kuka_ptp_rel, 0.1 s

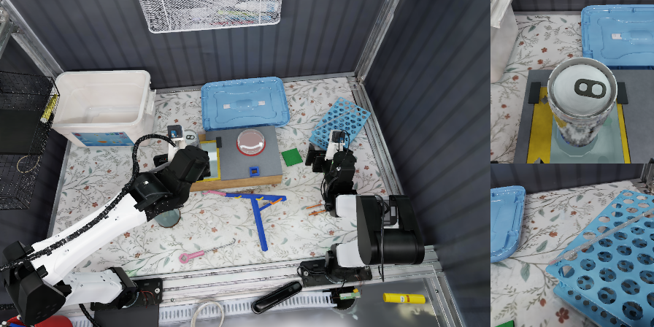R joints -5 84 17 46 0 4, 371 -339 95, 93 -9 -36, -13 -99 -8, 93. L joints -51 80 67 -36 -40 -35, 312 91 231, 82 0 -57, 0 -100 0, 88. Camera -91 -49 923, 46 -3 -89, -10 -99 -2

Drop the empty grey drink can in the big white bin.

L: PTP_REL {A1 1.10, A2 1.73, A3 -0.35, A4 2.90, A5 0.83, A6 1.00}
L: GRIP(87.4)
